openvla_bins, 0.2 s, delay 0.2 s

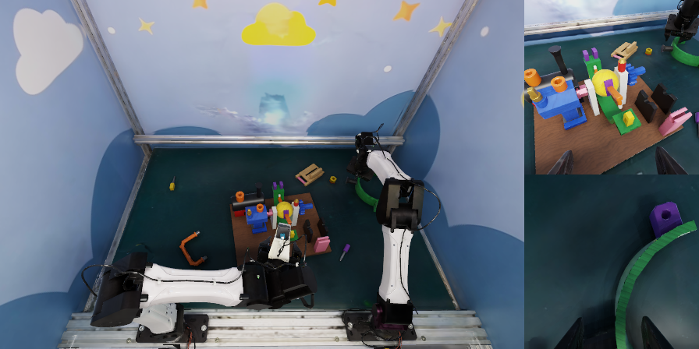R 415 -3 1089, 23 28 93, 82 46 -34, 47. L 55 196 727, 19 -42 89, 98 18 -12, 67. Camera 879, 2 -64 -77

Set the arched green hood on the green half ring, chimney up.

128 128 128 128 128 128 128 128 128 128 128 128 128 178
